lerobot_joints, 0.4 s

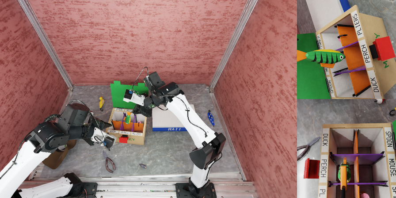R joints 34 102 116 -72 -32 -40, 289 5 302, 7 68 -73, 100 -9 0, 3. L joints -36 59 77 -64 10 82, 194 121 296, 43 -54 -73, -68 34 -65, 37. Camera -117 -56 892, 63 0 -77, 0 -100 1
{"right_j1.pos": 33.8, "right_j2.pos": 102.5, "right_j3.pos": 116.5, "right_j4.pos": -72.5, "right_j5.pos": -32.3, "right_j6.pos": -40.3, "right_grip.pos": 3, "left_j1.pos": -35.9, "left_j2.pos": 59.4, "left_j3.pos": 76.7, "left_j4.pos": -64.2, "left_j5.pos": 9.6, "left_j6.pos": 81.9, "left_grip.pos": 41}

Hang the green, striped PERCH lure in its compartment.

{"right_j1.pos": 34.0, "right_j2.pos": 102.5, "right_j3.pos": 117.1, "right_j4.pos": -73.8, "right_j5.pos": -31.4, "right_j6.pos": -39.3, "right_grip.pos": 0, "left_j1.pos": -35.8, "left_j2.pos": 59.1, "left_j3.pos": 75.9, "left_j4.pos": -61.5, "left_j5.pos": 8.3, "left_j6.pos": 82.0, "left_grip.pos": 42}
